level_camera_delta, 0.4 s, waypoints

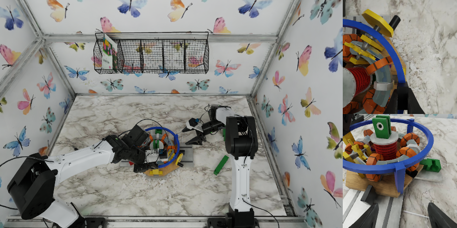R 77 816 514, -89 44 -15, -17 -1 98, 73. L -76 773 340, 52 85 3, 1 3 -100, 14. Camera 883, 0 78 63, 100 0 0

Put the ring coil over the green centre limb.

R500500500500500500501 L499500501501500501521
